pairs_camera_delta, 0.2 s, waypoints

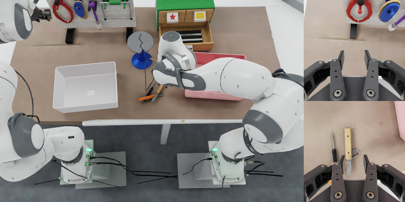R 60 -87 1146, -4 47 88, 88 43 -19, 40. L -490 -370 986, -3 -13 99, 100 -8 2, 44. Camera 1110, -1 -38 -92

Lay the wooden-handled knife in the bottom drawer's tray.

R: position x=-6 y=-2 z=+19 rotation rx=-0.3 ry=-0.3 rz=-0.3 grip=-1 | L: position x=+0 y=+0 z=+0 grip=-1
